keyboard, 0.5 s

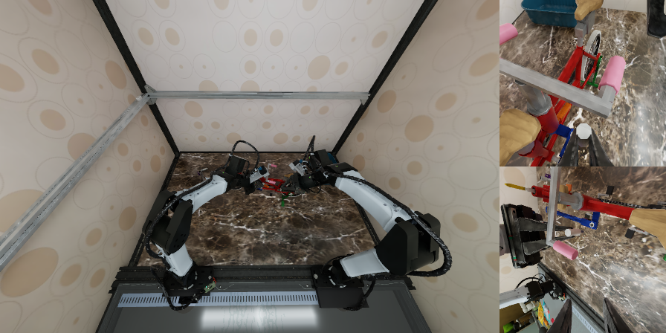R 166 581 366, -73 67 12, 68 72 13, 31. L 63 630 415, 78 59 22, 25 3 -97, 11. Camera 793, 1 76 65, 100 -1 0

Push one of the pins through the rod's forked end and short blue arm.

L> f6 x11
